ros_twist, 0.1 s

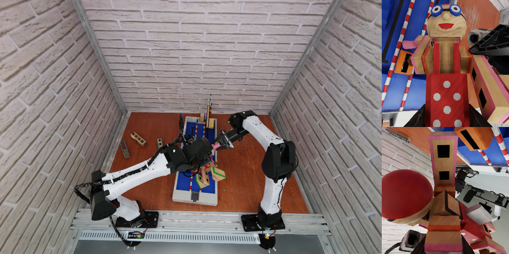R 288 -59 230, -37 84 -39, -75 -52 -42, 31. L 219 -12 242, 46 -43 -78, 19 -81 56, 46. Camera -118 50 890, 63 1 -78, 2 -100 1

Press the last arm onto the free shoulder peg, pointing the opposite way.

right_twist: {linear: {x: -0.006, y: 0.001, z: 0.003}, angular: {x: -0.01, y: -0.01, z: 0.03}}
right_gripper: {position: 0.000}
left_twist: {linear: {x: 0.000, y: 0.000, z: 0.000}, angular: {x: 0.00, y: 0.00, z: 0.00}}
left_gripper: {position: 0.000}
